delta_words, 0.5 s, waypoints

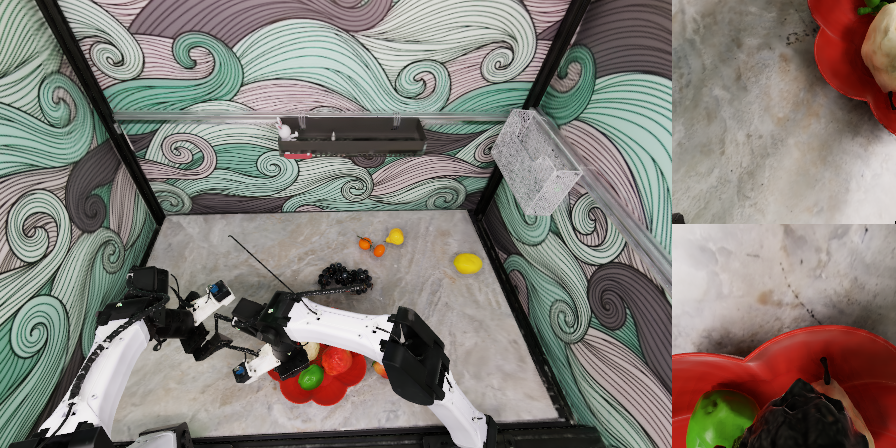R -92 803 305, -1 100 4, -48 -4 88, 53. L -252 734 362, 49 79 37, 59 1 -81, 93. Camera 886, 2 73 68, 100 -2 0

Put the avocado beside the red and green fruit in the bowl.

R left 6 down 22 near 3 tipnear 1 open 18 L right 0 tipaway 0 open 1
